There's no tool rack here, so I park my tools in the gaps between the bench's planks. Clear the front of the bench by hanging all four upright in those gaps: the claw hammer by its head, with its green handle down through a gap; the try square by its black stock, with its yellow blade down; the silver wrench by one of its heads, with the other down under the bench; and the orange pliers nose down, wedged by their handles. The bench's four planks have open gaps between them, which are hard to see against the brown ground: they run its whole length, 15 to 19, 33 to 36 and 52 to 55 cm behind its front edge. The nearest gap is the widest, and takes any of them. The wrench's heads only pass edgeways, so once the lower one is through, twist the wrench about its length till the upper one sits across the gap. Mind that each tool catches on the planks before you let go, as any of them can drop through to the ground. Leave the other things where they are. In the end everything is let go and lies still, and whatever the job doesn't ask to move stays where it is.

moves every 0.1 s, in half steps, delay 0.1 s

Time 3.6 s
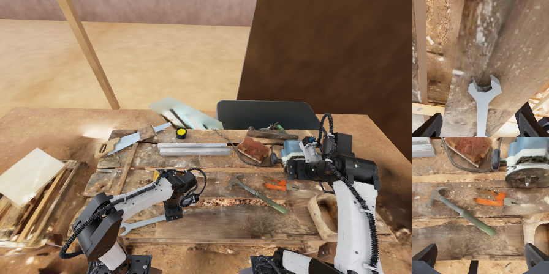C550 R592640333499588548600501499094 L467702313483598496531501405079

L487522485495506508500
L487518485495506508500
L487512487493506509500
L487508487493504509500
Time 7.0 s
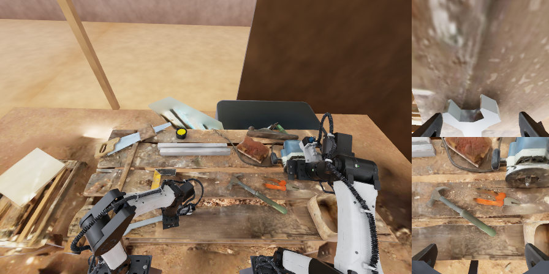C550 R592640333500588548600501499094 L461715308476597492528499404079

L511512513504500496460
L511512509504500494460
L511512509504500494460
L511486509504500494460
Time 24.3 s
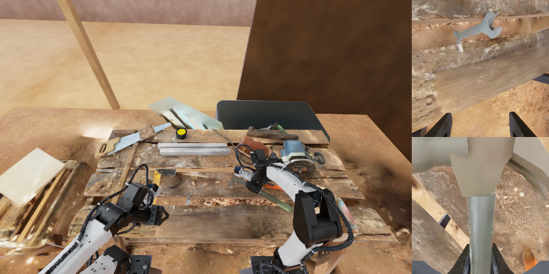C550 R562703342492599508555498584020 L460688303545587521589457485059

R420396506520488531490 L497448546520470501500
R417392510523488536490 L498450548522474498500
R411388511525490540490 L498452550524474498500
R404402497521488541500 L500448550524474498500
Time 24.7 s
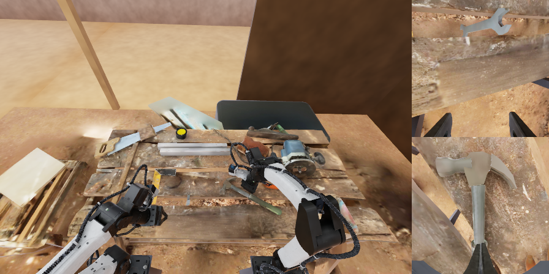C550 R552695341483598511549499587000 L459687301541589520591459496059

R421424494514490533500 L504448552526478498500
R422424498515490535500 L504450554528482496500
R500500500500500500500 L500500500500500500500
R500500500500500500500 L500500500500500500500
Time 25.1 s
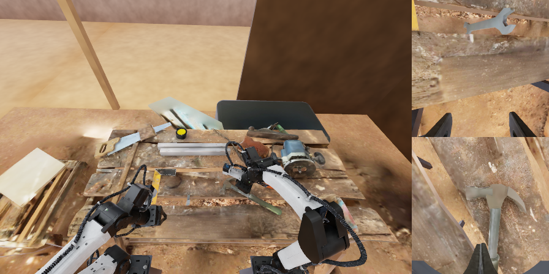C550 R543690339472595512545502589000 L459686300538590519592461501059

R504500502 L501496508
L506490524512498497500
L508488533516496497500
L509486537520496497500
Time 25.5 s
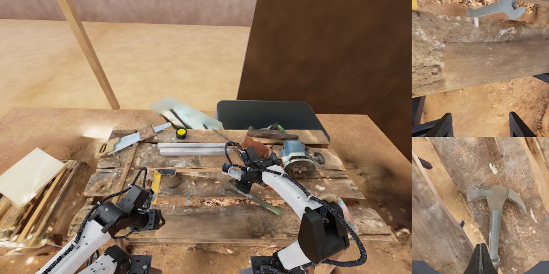C550 R542690339472595513545501589000 L458688296537592512592462503059

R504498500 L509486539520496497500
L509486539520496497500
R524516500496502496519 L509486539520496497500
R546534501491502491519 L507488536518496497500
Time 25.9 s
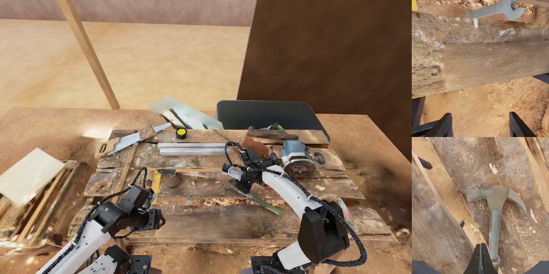C550 R542690339472595512545501589003 L458688296538592513592462502059

R550536500489502491513 L506488528514496497500
R552538500489500489520 L505492520510498497500
R546530499491498489520 L503494512
R544528497491498489510 L502496506
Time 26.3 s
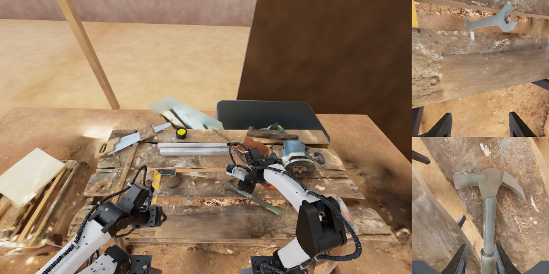C550 R549696340476597509548504587034 L459687300539590519592461501059

R542526495491498491500
R534522494491496493500
R523520492494496494520
R513520491496496494520
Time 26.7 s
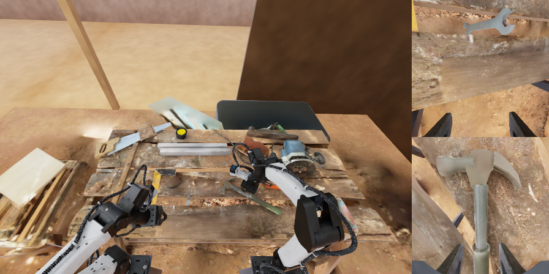C550 R554699340480598506550505587044 L459686300539590520592460500059

R507522491496496496510
R506522496
R504522500
R504520500
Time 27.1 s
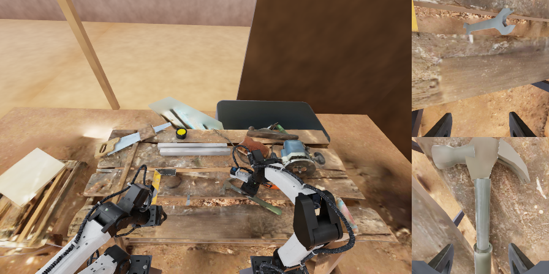C550 R555702339481598504550506587059 L459686300539590520592460500059

R504512502
R504508502
R504504502
R504502500
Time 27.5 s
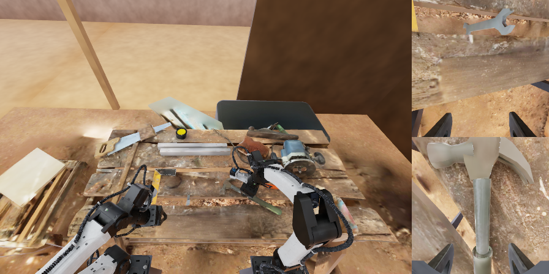C550 R555704339481598504550506587059 L459686300539590520592460500059

R504502498
R504502498
R504502498
R504502498
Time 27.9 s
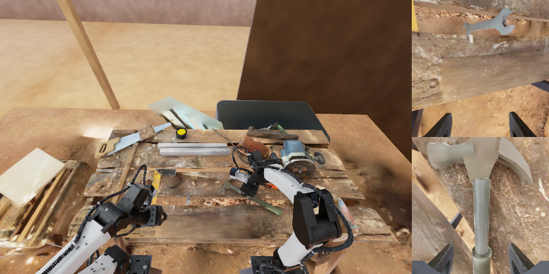C550 R555704339482598504549506587059 L459686300539590520592460500059

R504502498
R500524500500500496500 L499486516508496499500
R498546502500502494500 L500474532516492497500
R494556502 L503466542522490494500
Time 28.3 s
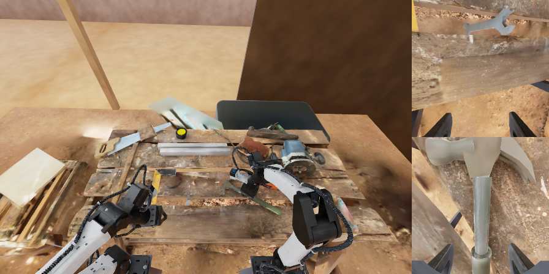C550 R556706339483598503548506588059 L459686301539590520592460501059

R490550507 L508458552525488492500
R487532511 L507464544522490492500
R483522513506502502500 L507470536516494495500
R485512511506502502500 L504478526512496495500
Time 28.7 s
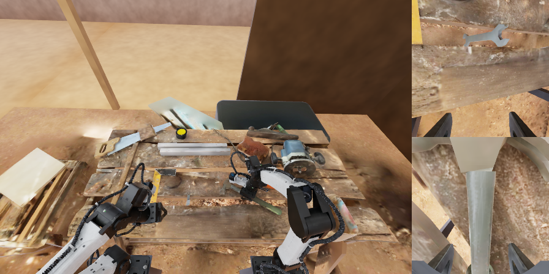C550 R557714339485599502548506588059 L459684304539588527591459501059

R486508507 L504480522510498495500
R488504505 L503482520510498495500
R488504503 L505482520510498495500
R488504503 L505484516508498497500
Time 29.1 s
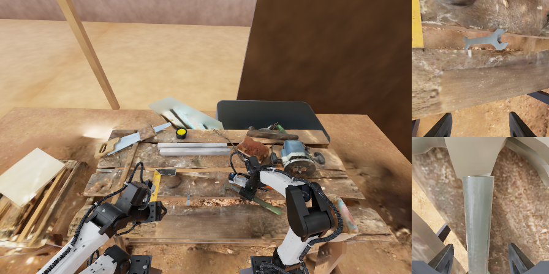C550 R556715339485599503548505588059 L459683305539587529591459502059

R488504503 L505488512506500498500
R488504503 L502494506
R490504503
R490504503
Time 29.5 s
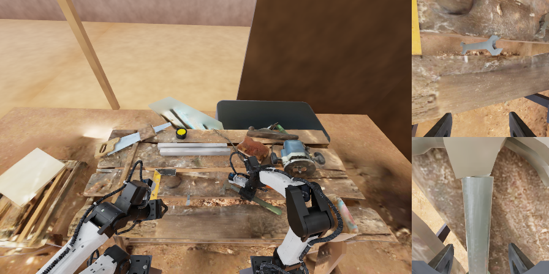C550 R556715339486599503548504587059 L460681307540586532590457500059

R490504503
R490504503500502502460
R490504503502502502460
R490502499498502502462
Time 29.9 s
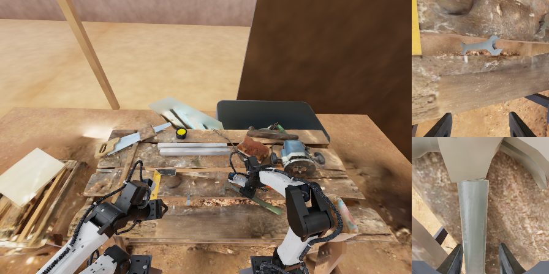C550 R556715340485599505548503588030 L460681307540586532590457500059

R494502494498502502481
R494502494498502502482
R494502494498502502482
R494478494
R494456494
R494426496
R494398496
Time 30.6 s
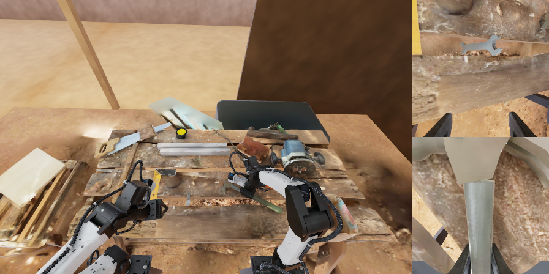C550 R556715340485599505548503588020 L460681307540586532590457500059

R494400500
R483380509509500507490
R473362516515498511490
R449354514520496521490
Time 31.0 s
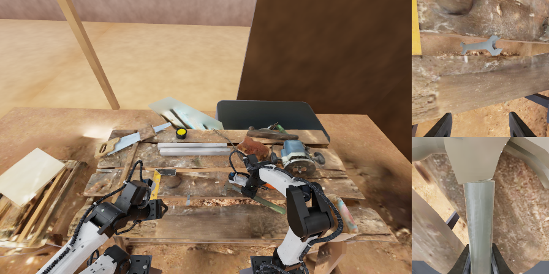C550 R557710337489599496549509587020 L460681307540586532590457500059

R426354509524492528490
R414366498525492534490
R405370493521490541490
R399370495523492544490
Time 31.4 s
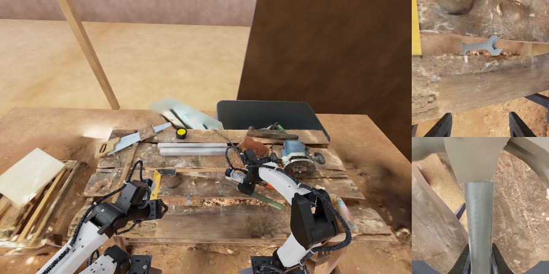C550 R550700337485599501545506589020 L460681307540586532590457500059

R396364502526492548490
R417376510525496544490
R437388515523498538490
R433382515525498542490
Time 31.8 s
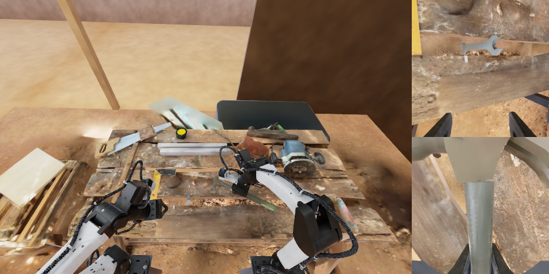C550 R540694333476597501540509591020 L460681307540586532590457500059

R415370512528494548490
R419372514529494546490
R407362515532490552490
R423372522532494548490
